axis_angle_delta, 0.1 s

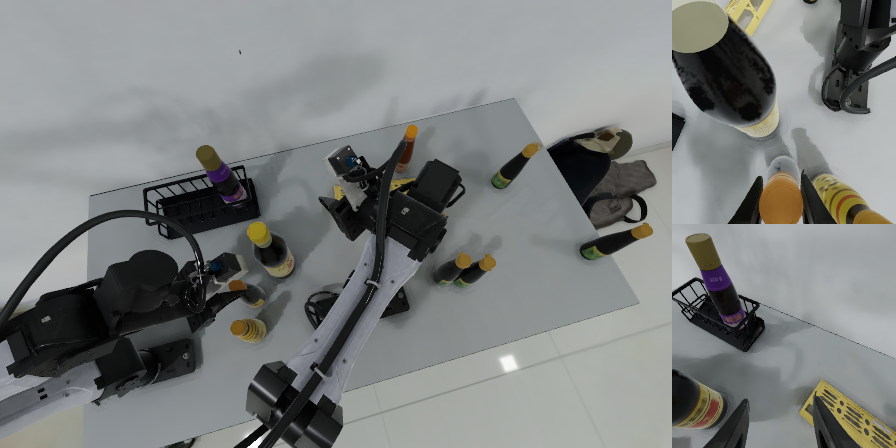R 186 -223 212, 76 45 -47, 50 -86 -2, 44. L 82 -12 145, 15 -66 -73, -97 -22 0, 24. Camera -66 -165 715, 36 -9 -93, -26 -97 -1

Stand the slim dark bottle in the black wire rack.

right gripper: 4.5
left position: 0.6 -0.2 3.4; rotation: -0.95 0.32 0.07 0.4; gripper: 0.0
